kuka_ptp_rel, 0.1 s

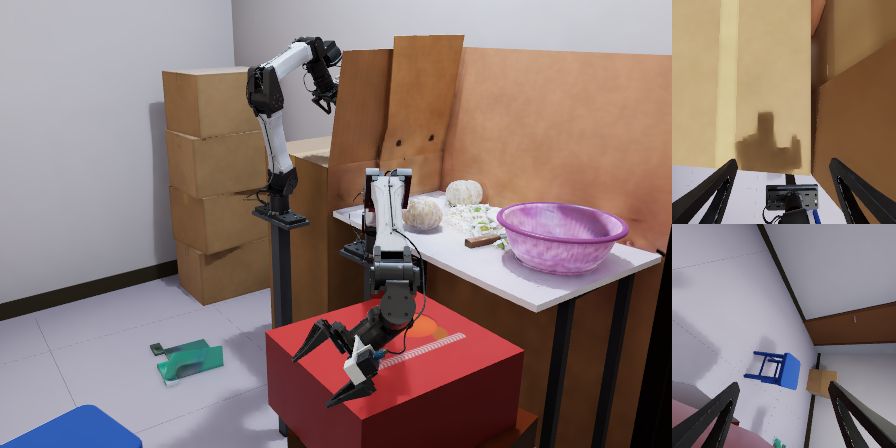R joints -130 150 117 -19 51 -22, -483 -608 32, -85 20 -49, -35 48 80, 95. L joints 13 76 98 -85 7 11, 270 273 314, 47 -2 -88, 1 -100 2, 95. Camera -991 -1301 598, 59 74 -32, 78 -62 0

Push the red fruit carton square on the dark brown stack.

R: PTP_REL {A1 -1.19, A2 1.30, A3 0.25, A4 1.83, A5 1.05, A6 -0.62}
